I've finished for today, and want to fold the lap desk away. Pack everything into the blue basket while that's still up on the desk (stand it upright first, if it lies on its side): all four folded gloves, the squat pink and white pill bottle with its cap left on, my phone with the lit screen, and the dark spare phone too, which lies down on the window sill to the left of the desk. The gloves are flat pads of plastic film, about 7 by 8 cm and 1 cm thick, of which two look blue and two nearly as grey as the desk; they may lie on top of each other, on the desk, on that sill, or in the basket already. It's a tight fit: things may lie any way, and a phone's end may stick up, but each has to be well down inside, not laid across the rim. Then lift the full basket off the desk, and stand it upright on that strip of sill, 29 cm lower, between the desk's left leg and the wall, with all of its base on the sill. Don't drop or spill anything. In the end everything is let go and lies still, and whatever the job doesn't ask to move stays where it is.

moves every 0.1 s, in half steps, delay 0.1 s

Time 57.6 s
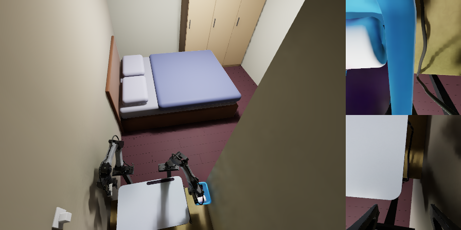C548 R370861361507594468404497472071 L547906369515599492402514486008

L499628508500496496493
L493622511
L495608512502496498493
L495598512
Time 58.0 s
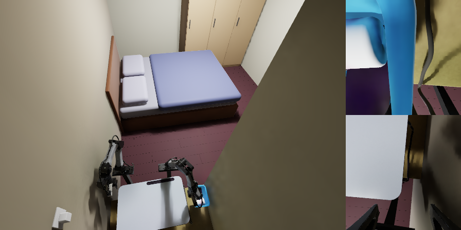C548 R370861361507594468404497472071 L547928369515599493402514486008

L495584512
L497572510
L500558506
L502550504
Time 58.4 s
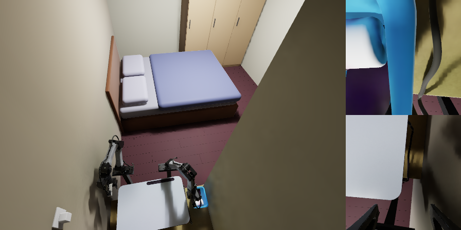C548 R370861361507594468404497472071 L546942370514599494402513486008

L502544506
L497544510
L493542513
L489542517
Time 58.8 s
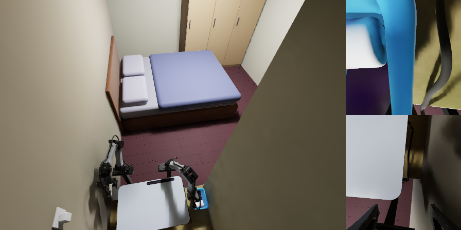C548 R370861361507594468404497472071 L547948368516598492402515485008

L486538519506498502493
L488534519506498502493
L488524519506498500493
L486516519
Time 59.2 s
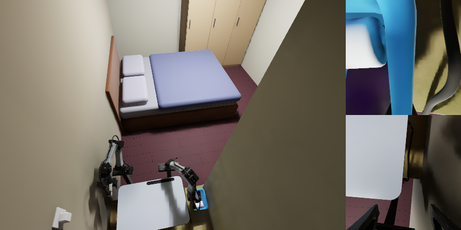C548 R370861361507594468404497472071 L548953368516598492402515485008

L484514521506498502514
L484512523506498502509
L476512524506498504526
L464512525508498507517
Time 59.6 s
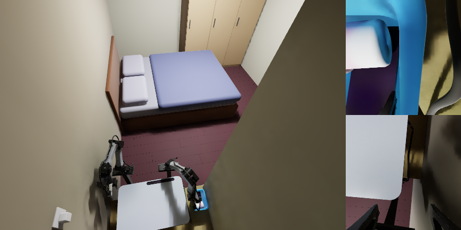C548 R370861361507594468404497472071 L549953367519598491403517485022

L462512527507498509510
L460512529509498511500
L456496529509498515500
L451478530511498515500
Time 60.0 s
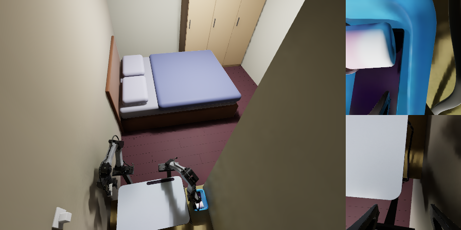C548 R370861361507594468404497472071 L550953367522597490403520484035

L450456526509500515500
L452436520509500515500
L452428520509500515500
L450428528513498519500
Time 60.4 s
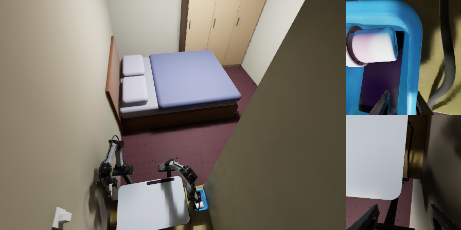C548 R370861361507594468404497472071 L549945365522597490403521485035

L457424535513498519500
L467418540513498519500
L473420542513498517500
L477422542513500517500
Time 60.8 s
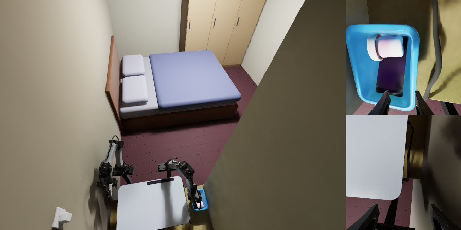C548 R370861361507594468404497472071 L550930363523597488404521484035

L479444542513500517500
L479460540513500517500
L471484536513502517500
L465498535513502517500
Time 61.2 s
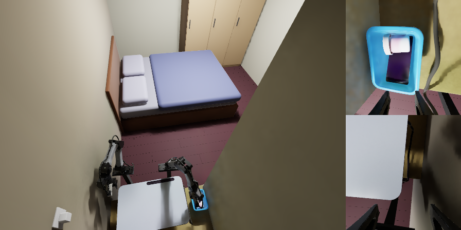C548 R370861361507594468404497472071 L552920364523597489404521483035

L467504532511502517500
L470504528509502515500
L472502526507502513500
L474502524507500513500
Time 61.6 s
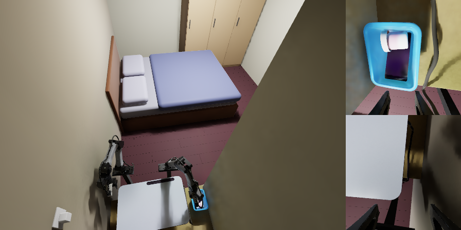C548 R370861361507594468404497472071 L551919365521597491403520484035

L476502522505500512500
L480504519503500510500
L483504513501500508500
L485506507
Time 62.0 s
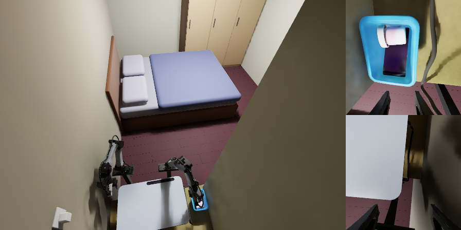C548 R370861361507594468404497472071 L550919368518598494403517484035

L490504503
L496502500
hold
hold
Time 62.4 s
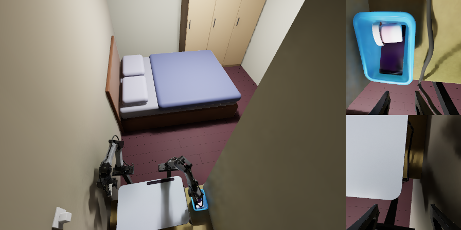C548 R370861361507594468404497472071 L548920369516599494402515484035

hold
hold
hold
hold
